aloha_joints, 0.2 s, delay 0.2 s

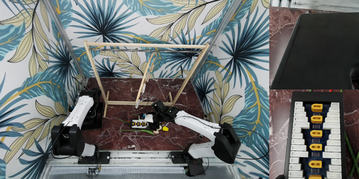R joints 43 79 52 -37 -24 -40, 188 -41 121, 1 56 -83, 100 -3 -1, 68. L joints -3 83 68 -81 -27 -101, 224 369 161, -7 46 -88, 99 11 -3, 92. Camera -106 59 879, 62 -2 -78, -1 -100 2
[-0.051, 1.440, 1.189, -1.409, -0.475, -1.758, 0.99, 0.745, 1.383, 0.911, -0.643, -0.411, -0.706, 0.74]

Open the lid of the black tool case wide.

[-0.061, 1.432, 1.183, -1.443, -0.605, -1.799, 0.70, 0.745, 1.384, 0.911, -0.643, -0.411, -0.706, 0.62]
